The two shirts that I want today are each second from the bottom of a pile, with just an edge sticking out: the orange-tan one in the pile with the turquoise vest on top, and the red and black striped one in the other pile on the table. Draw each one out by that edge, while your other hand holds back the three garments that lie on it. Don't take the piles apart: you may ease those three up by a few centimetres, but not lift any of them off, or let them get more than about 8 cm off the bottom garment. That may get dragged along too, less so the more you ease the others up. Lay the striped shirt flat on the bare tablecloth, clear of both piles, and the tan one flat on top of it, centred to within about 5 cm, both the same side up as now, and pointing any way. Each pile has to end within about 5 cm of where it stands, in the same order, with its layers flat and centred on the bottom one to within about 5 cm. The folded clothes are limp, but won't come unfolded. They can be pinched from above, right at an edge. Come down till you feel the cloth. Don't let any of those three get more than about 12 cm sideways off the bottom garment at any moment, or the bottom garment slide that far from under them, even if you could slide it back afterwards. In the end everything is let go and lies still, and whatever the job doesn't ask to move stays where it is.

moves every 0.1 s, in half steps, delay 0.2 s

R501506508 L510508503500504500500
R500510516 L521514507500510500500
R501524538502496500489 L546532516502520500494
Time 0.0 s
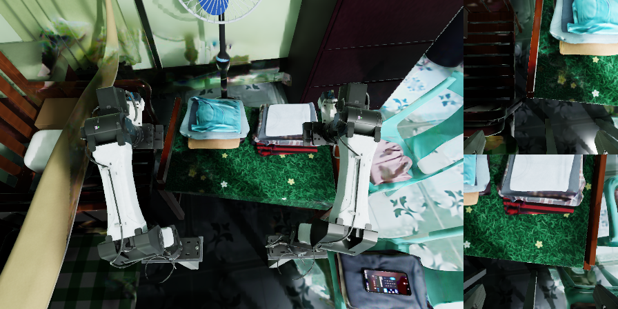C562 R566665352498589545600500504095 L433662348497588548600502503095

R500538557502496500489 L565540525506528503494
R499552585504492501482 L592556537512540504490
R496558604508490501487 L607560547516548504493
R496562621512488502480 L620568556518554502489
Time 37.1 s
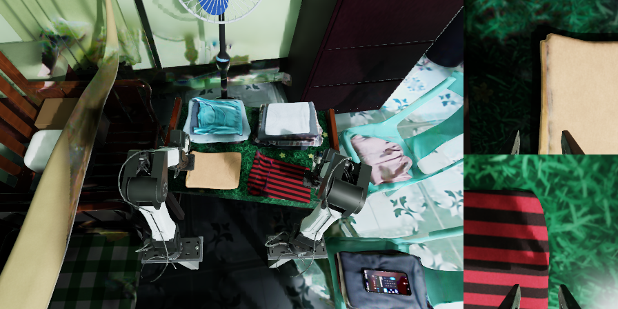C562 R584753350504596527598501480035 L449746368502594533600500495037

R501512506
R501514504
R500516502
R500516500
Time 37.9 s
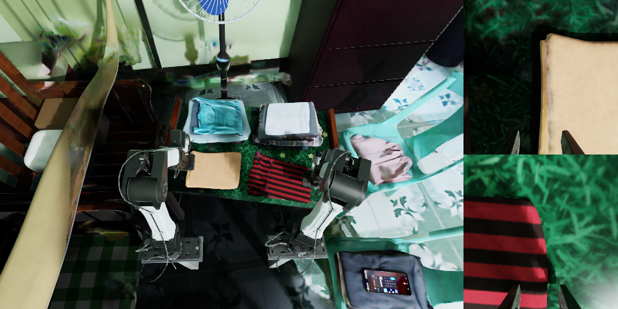C562 R585756352505596529598501480035 L449746368502594533600500495037

R500500500
hold
hold
R495506489
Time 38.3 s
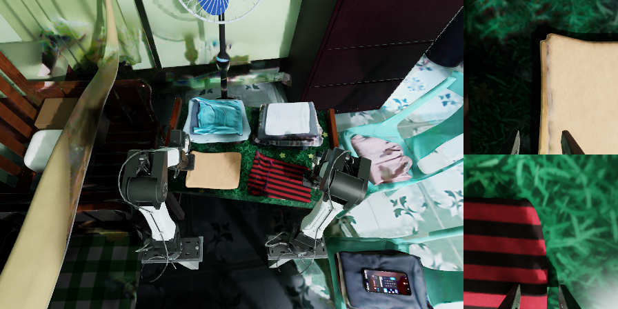C562 R585756352505596529598501480035 L449746368502594533600500495037

R492510483498498498500
R492510483498498498465
R492510483496498499465
R496510481494498497485
R495512479494500499491
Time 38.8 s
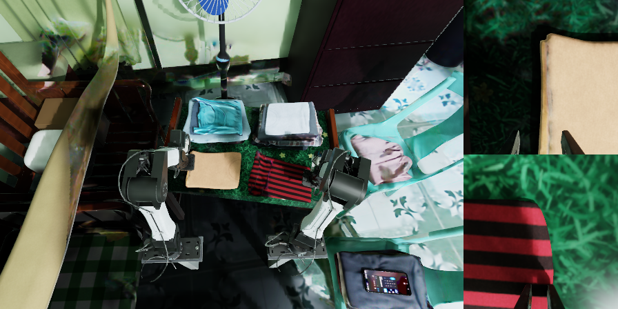C562 R585756353505595531598501481009 L449746368502594533600500495037

R493512479494500499491
R493512479494500499491
R493510479492500501491
R494508481494500501491
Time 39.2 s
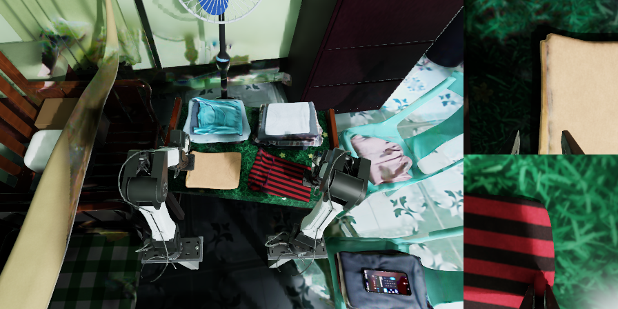C562 R585756353505595532598501481009 L449746368502594533600500495037

R496508483494500501491
R494508485494500501491
R494506485494500501491
R494506485494500501491
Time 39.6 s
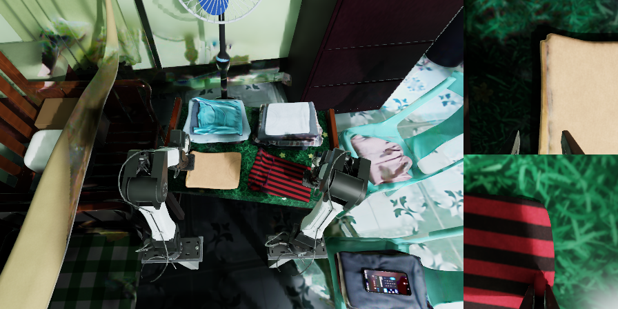C562 R585756353506595532598500481009 L449746368502594533600500495037

R496506485494500501491
R496506487
R498504488
R497504490
R497504490
R495504491
R497500494496496501491
R496496497496494501491
R499490508496490501491
R498484518496484501491
R500484528498476502491
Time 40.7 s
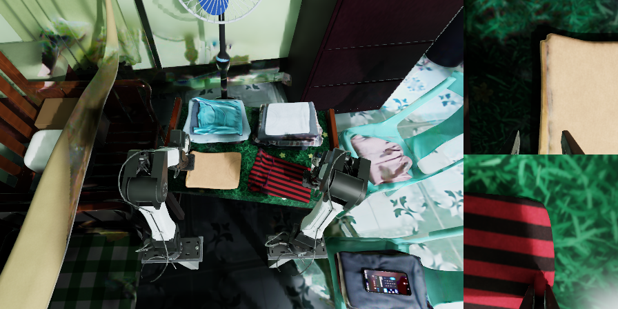C562 R585756352505595530598500483009 L449746368502594533600500495037

R503486541502470502491
R503490551506470501491
R502494559508472503491
R498496556510476503491
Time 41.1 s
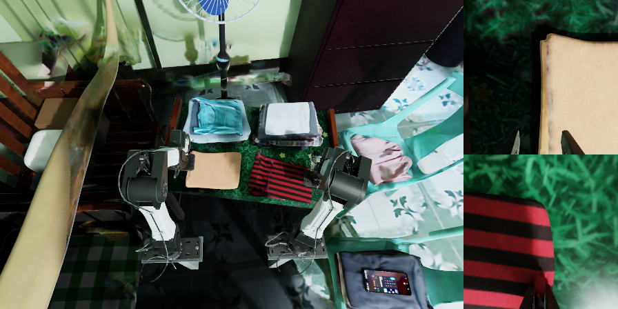C562 R585756353503597525600498493009 L449746368502594533600500495037

R499500552512482504491
R498500542512488504491
R497498538512492504491
R497496536512494504491
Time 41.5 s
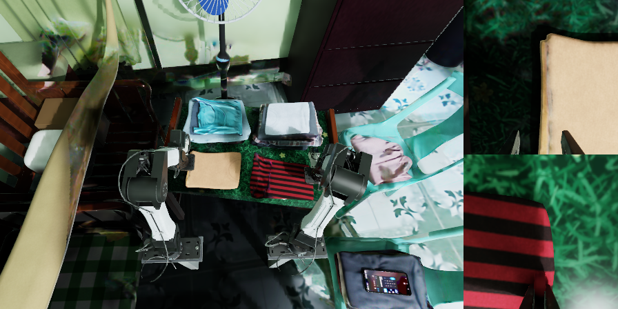C562 R586756356501597525600498501009 L449746368502594533600500495037

R497496534512494504491
R497496534512494504491
R497496534512494504491
R497496534512494504491
R497496534512496504492
R497482524512502504491
R498468512512508504492
R498468518512508504492
R497472524512506504492
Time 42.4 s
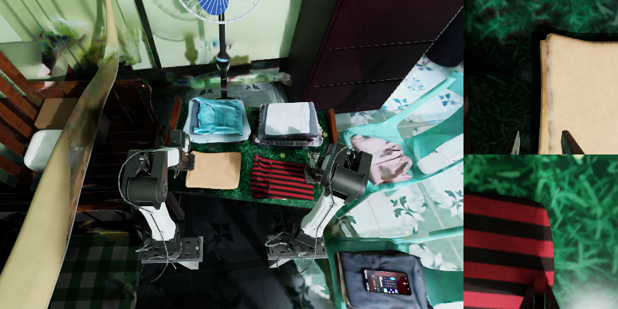C562 R586756356501597525600498501009 L449746368502594533600500495037

R501484534514504504492
R505494537514502502492
R505492539514502502520
R505492539516502502520
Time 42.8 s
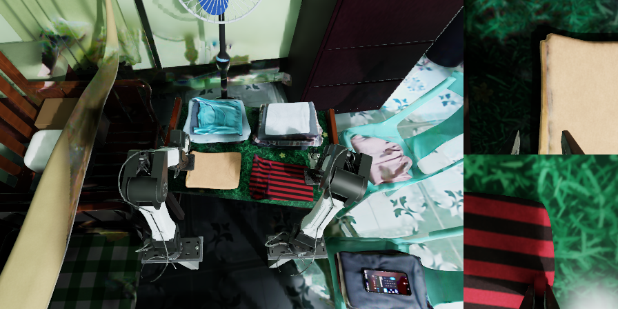C562 R585755354501597523600499500009 L449746368502594533600500495037

R505490539516502500516
R506484543518502500500
R508484543518502500500
R508484543518502500500
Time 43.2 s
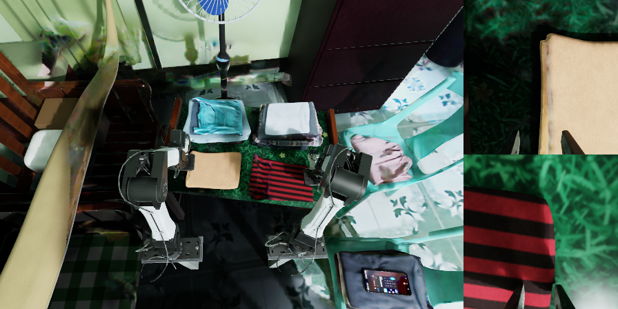C562 R585756353500598522600500499028 L449746368502594533600500495037

R506486543518502500500
R507486539516502500500
R508486533514500500500
R507488525508500497500
R506480517
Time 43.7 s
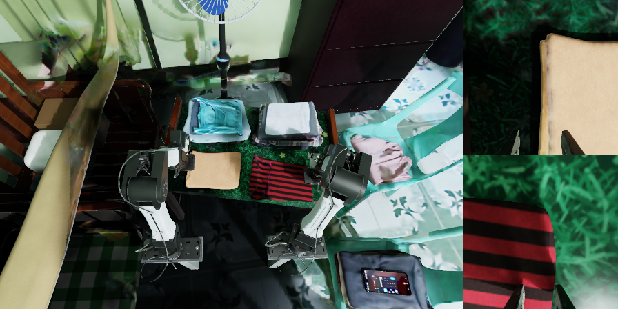C562 R585756356499596526600501499028 L449746368502594533600500495037

R503474506
R500446500
R497418496
R464406501500500498500
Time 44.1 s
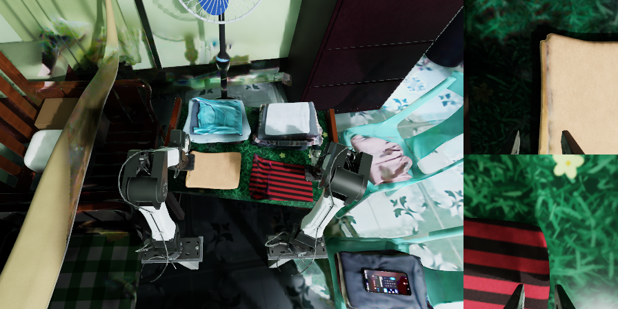C562 R586753359499596528600501498028 L449746368502594533600500495037

R427414500500502500500
R378452492496504501500
R356482487492510501500
R349500486492516499506
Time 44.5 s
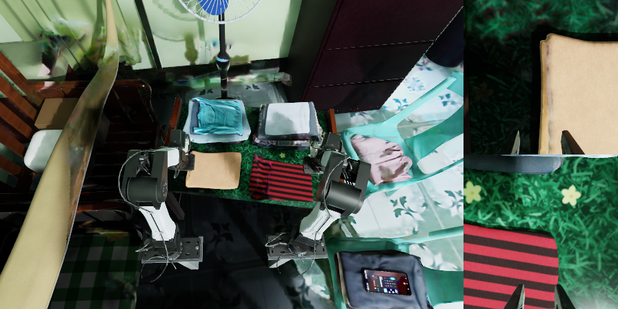C562 R576739363499594534600501501028 L449746368502594533600500495037

R355506484492522497506
R362502491497526496506
R367500498499528494500
R378502508501528494505
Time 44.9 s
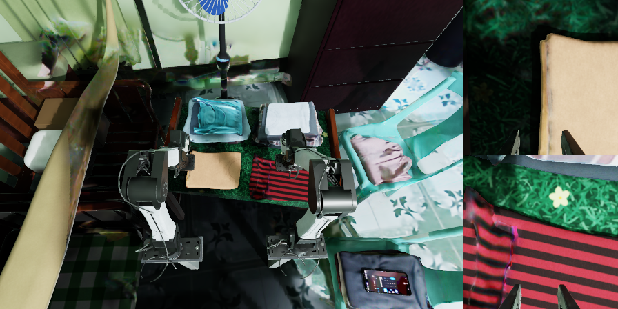C562 R546739363496595531600503503035 L449746368502594533600500495037

R389502513503528492500
R408512512501526492500
R416520509501522490500
R430534509501518490500
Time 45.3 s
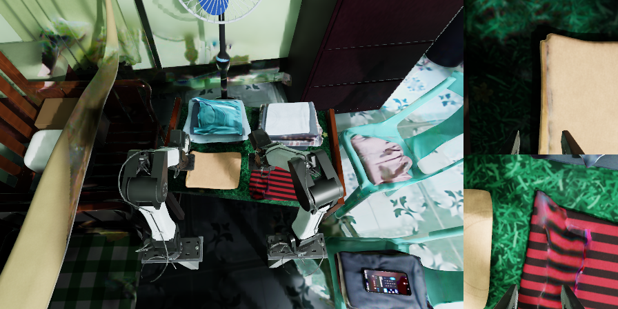C562 R522740365497595532600504498039 L449746368502594533600500495037

R441540506501514490500
R463534507501512490500
R478522511505510491500
R494506511507508493500
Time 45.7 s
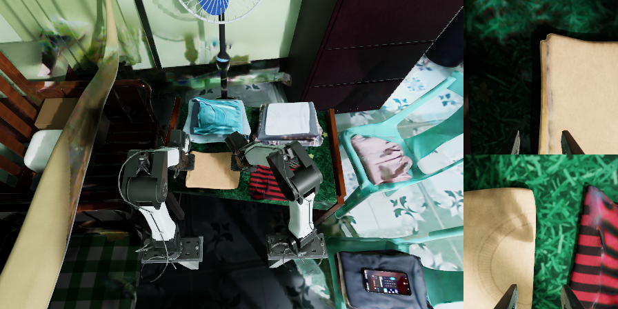C562 R508747365500596529600502494039 L449746367502594533600500495037

R505498511507506493500
R511496510505506493500
R511496508505504491500
R513496506505502491500
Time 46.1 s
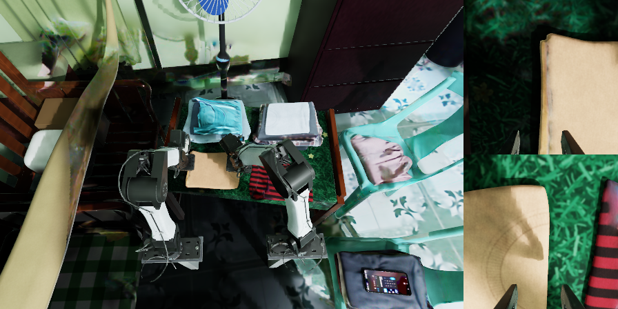C562 R506748366500595530600503491039 L449746367502594533600500495037

R514498504503502490500
R512500502503502492500
R508500501501500494500
R506500499
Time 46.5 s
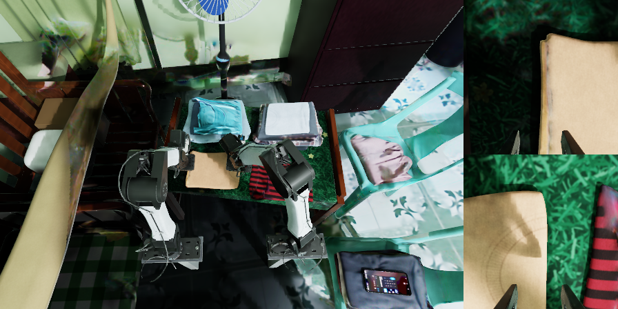C562 R507748367502595532599501490039 L449746367502594533600500495037

R504500497
hold
hold
hold
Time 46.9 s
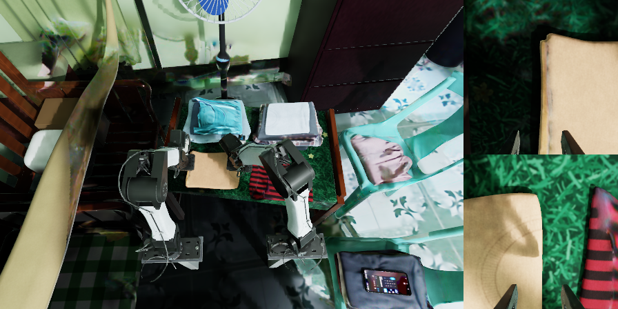C562 R508748367504595532599499490039 L449746367502594533600500495037

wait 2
R498506500 L500506500
R498512500 L502512500500502500500
R498514500 L502516500
R496518499 L502520502
R496520497 L502524502498504500500
R496518497 L502528500
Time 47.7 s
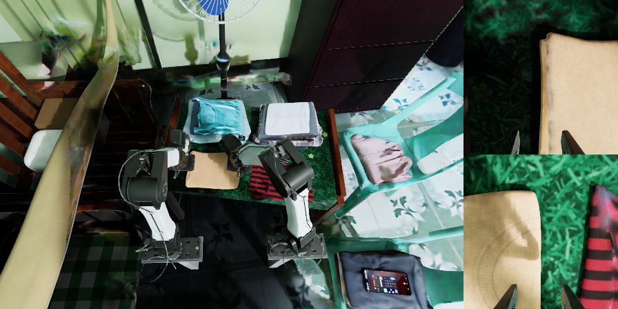C562 R508749367505595531599498490039 L449746367502594534600500495037

R498520498 L502530498
R501522496 L502532500498504500500
R503524492 L502530500
R503526492 L502530500
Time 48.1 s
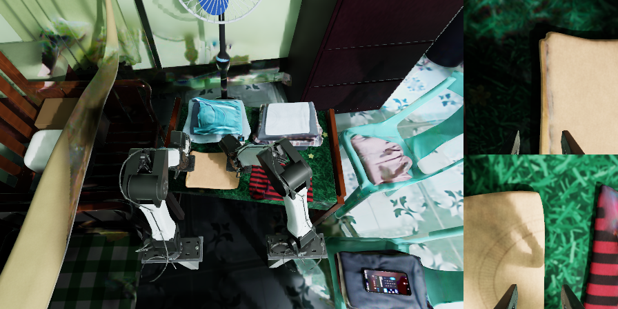C562 R507750367504595532599499490039 L449748368502594533600500494037

R503528492 L502530500
R503526492 L502528500
R503526492 L502530498
R503526492 L502532498
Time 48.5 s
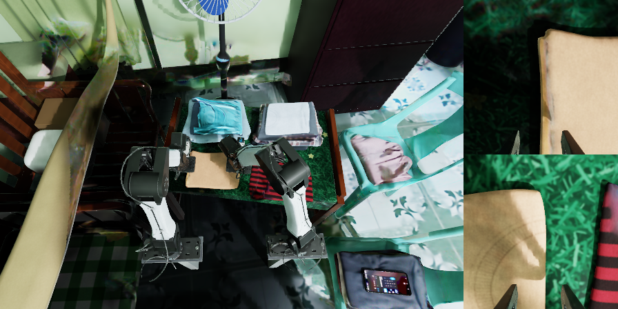C562 R507753367504595532600499490039 L449751368502594533600501493037

R503524492 L502530498
R505526491 L502530500
R505528491 L502530500
R505530491 L502530500
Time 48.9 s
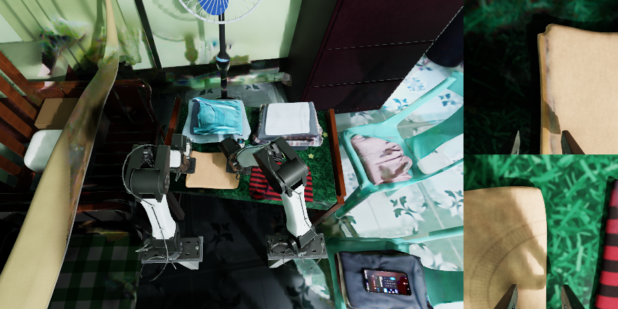C562 R507754368504595532600499490039 L449754368502594533600501493037

R500500500 L500500500500500500500
R500500500500500500500 L500500500
R500500500
R500500498
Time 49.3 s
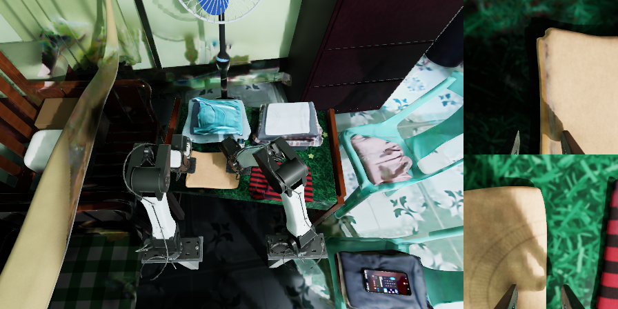C562 R507755368504595532600499490039 L449754369502594534600500493037

hold
R502504498 L503506496
R503504496500498500500 L507510495494502499500
R503504496500498500460 L507508495494502499463
R503504496500498500460 L504508497496500499463
R507506495498498500483 L501510496496500499485
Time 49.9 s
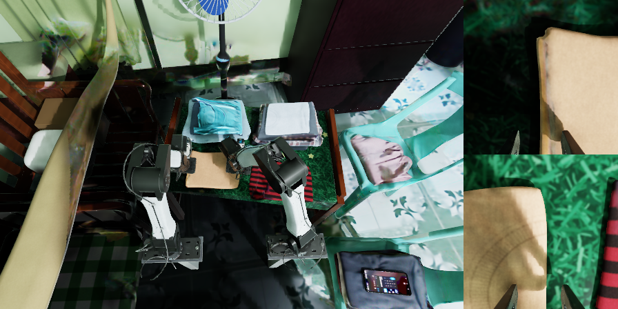C562 R506754368503594533600500490017 L450754368503594534600500492016

R509506495498498498491 L501510496496502501491
R507506495498498498491 L501510496496502501491
R507504495498498498491 L503510496496502501491
R507504495 L501510496
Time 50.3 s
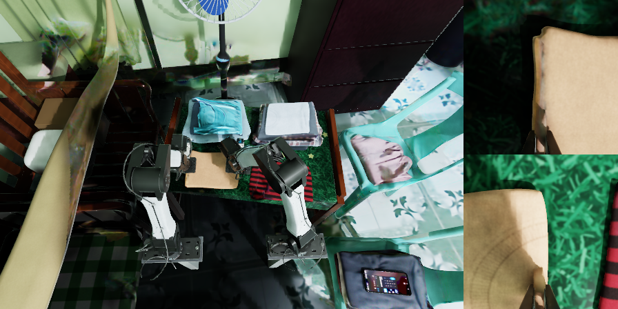C562 R506755368503594533600500490009 L450754368503594534600499494010

R507504495 L501508496
R505504495 L501508496
R503502494 L501508496
R503502494 L501506496
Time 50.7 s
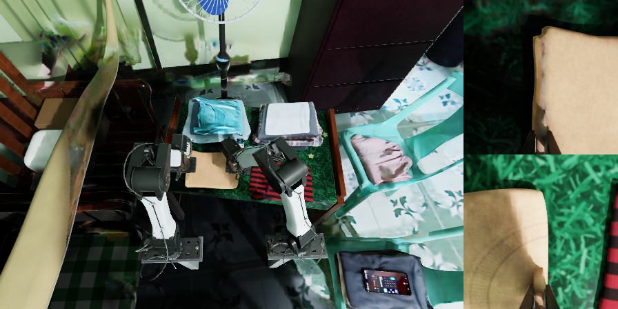C562 R506755368503594533600500491009 L450754369503594533600499494010

R503502496 L501506496
R503502496 L501506494
R503502496 L501506494
R503502496 L501506494
L501504496
L501504496
L501504496
L501504494
L501504494
R501492496 L503496492
R501484492498504500491 L505488491498498500491
R500462488 L512468485
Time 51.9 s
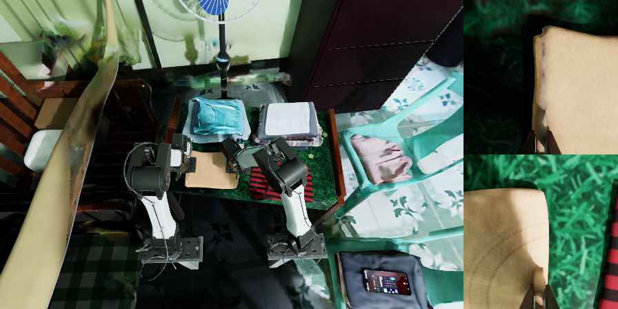C562 R506755368503594534600500492009 L450754369503594533600499494010

R500442484 L521446483498496500491
R500424482500506500491 L521424481500492498491
R495410489505506505491 L516410484504492499491
R503404494509506507491 L519402491506492499491
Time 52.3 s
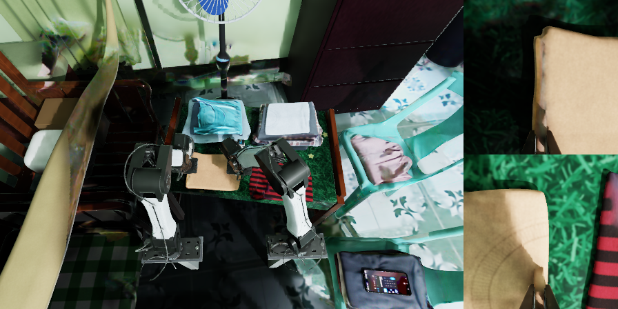C562 R509751364506596528600496491009 L452752365502596529600500493009

R510402497509506507492 L527404492506492497491
R531414498509508507492 L542416491504492499492
R544426500509508505492 L553426493506492499492
R575448500509508505492 L577442496506492497492
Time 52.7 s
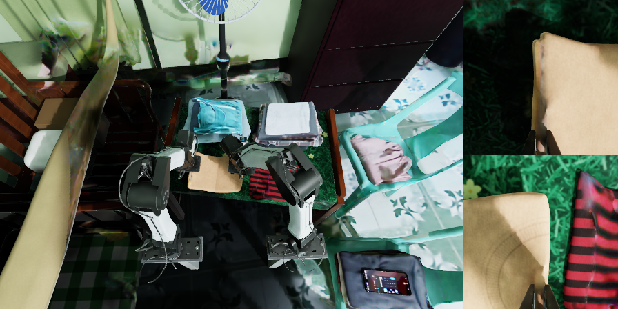C562 R511740360506595529600497491009 L457740363502596530600501491009

R594458505509506507492 L595454497506492497492
R614466507511506508492 L615462499506490497492
R621466514513504508492 L627466503508488497492
R625468517515502508492 L631476503506486499492
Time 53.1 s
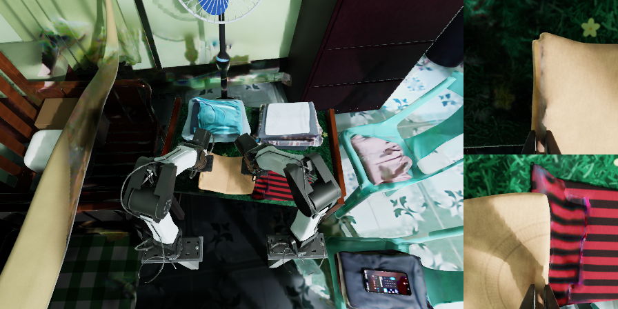C562 R529736355509596526599495486009 L474735361504596529599500486009

R624468521517500508492 L629480503506484499492
R620470522517498508492 L622482506506484499492
R618470526519498507492 L618482508506484499492
R611476531520496505492 L608486510506482499492
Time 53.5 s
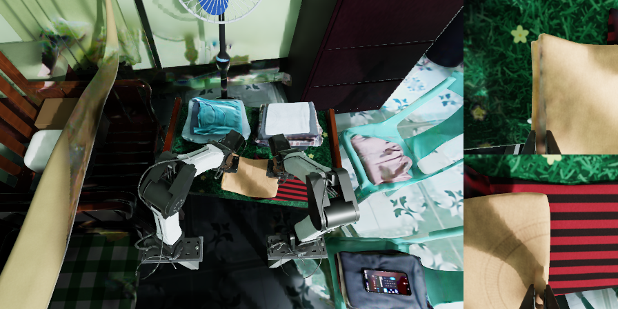C562 R552736351508597523598496481009 L500735359505596529598500481009

R606482535520494505492 L602490510506480499492
R591488541520492503492 L583494513506480499492
R581492543520492501492 L571496516508480499492
R556492546520494501492 L544494516506480499492
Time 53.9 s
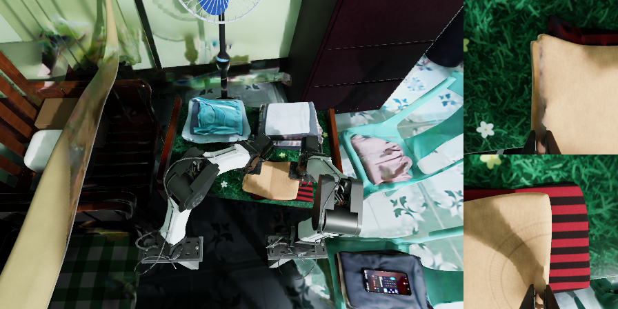C562 R571736350507597524598498479009 L520737358505596529598501480009

R540488548520494501492 L526490520508482499492
R524480550520494501492 L507482521508482497492
R516476549520496499492 L499478522508484497492
R510474546518498498492 L497476522509484495492
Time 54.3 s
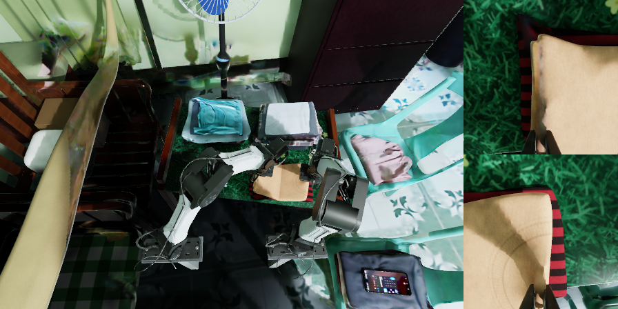C562 R578739349506597524598499481009 L527739357504596528598502482009

R510474546518500498492 L499476524511486495492
R510474544518500498492 L499476522511486495492
R510474544518500498492 L499476522511486495492
R511474542516502498492 L499476520509488495492
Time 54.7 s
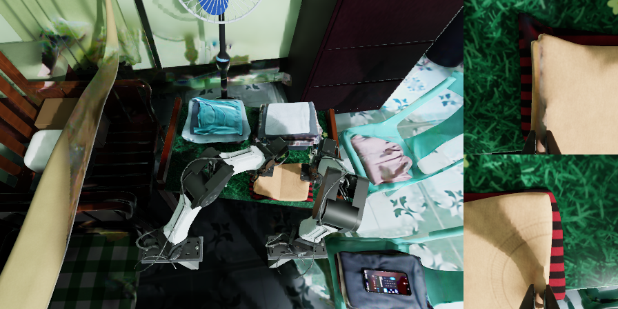C562 R578739350505597525598500482009 L527739358503596528599502483009

R510478534512504500492 L502480516507490495492
R509486523510504499492 L501484510504494497492
R506492515506506499492 L499488504
R505496509504506501492 L496492499
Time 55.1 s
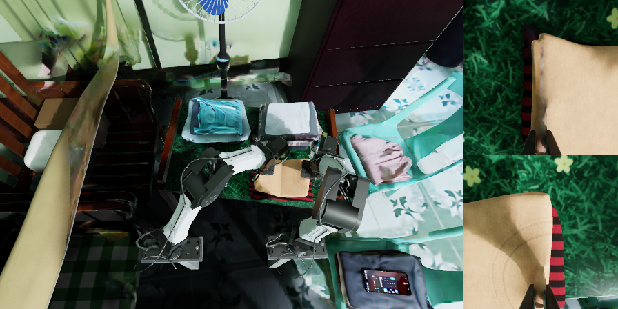C562 R578736354504595530599501484009 L527738360502595533599502487009

R505498507504506501492 L496492499
R505498505504506501492 L496494497
R505498505502506500492 L498494498
R504498503 L500494498
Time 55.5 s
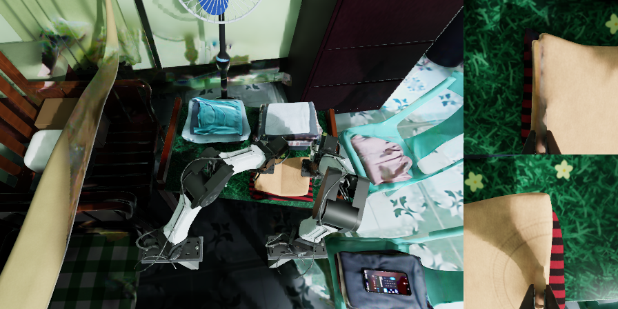C562 R579736355504595531599501484009 L527737361502594533599502488009

R504498501 L501496496
R504498501 L499498496
R504498503 L499500496
L499502496
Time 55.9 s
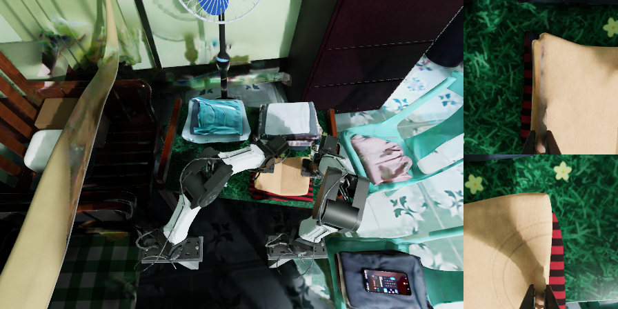C562 R579736355504595531599501483009 L527736361503594534599501488009

L499502496
L499502496
L499502496
L499504494
L499504494
L499504494
R502506500500496498492 L499510494498504500492
R502514500500490498492 L499518494
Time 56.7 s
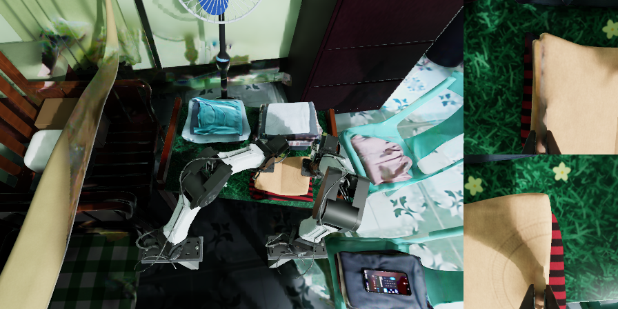C562 R579736355504595531598501482009 L527736361503594534599500489009

R502536498500490498492 L499540494
R502554500502490498492 L497560494
R502562498502490498492 L493570493497506504492
R503562496502492498492 L491578493497506504492
R504550499504492499492 L490582497497506506492
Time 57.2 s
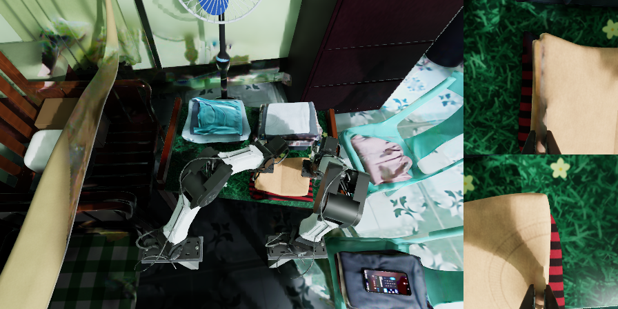C562 R580742355504595530598501483009 L527739361506594534599498489009

R502546498504492499492 L486586496497506508492
R499540496504492499492 L491580495497506508492
R493536495502492500492 L493574491497506508492
R491524495502492500492 L493560491497506508492
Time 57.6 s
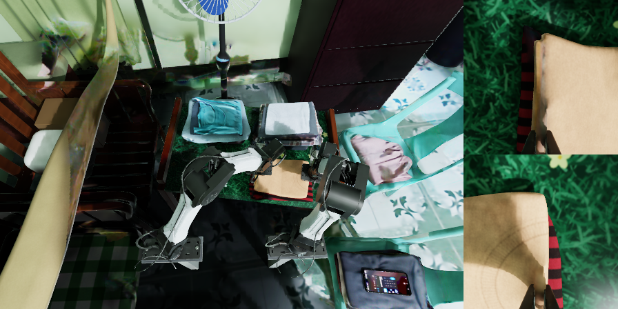C562 R582749355505595531599500483009 L526745362506594534599498489009

R491516493502492502492 L493552491497506508492
R489510492502492502492 L491548489497506508492
R487510490500492502492 L492548487497506508492
R485510490500492502492 L490548487497506508492
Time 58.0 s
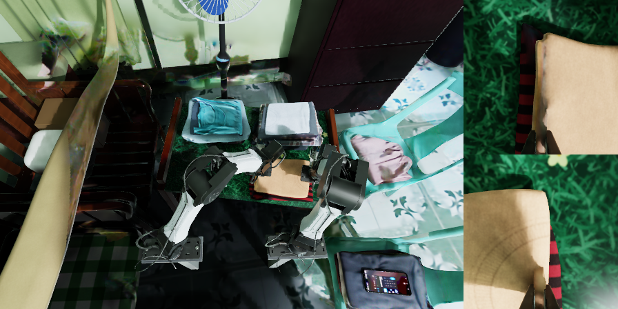C562 R583751356506595532599500483009 L527746362507594534599497489009

R485512488500492502492 L488548486495506509492
R485510490498492502492 L490540487495506507492
R487508490498492502492 L493528489495506507492
R491504495498494502492 L497512492497506504492
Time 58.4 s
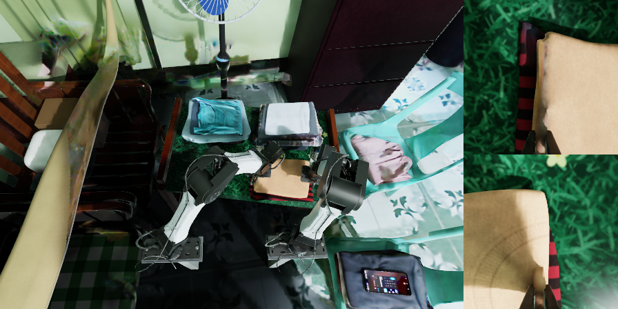C562 R582751355505594533599500483009 L526751362505594534599499489009

R492502497498494502492 L499504494499506504492
R494502497498494500492 L499502496
R494502497498494500492 L497502496
R494502497 L499502496
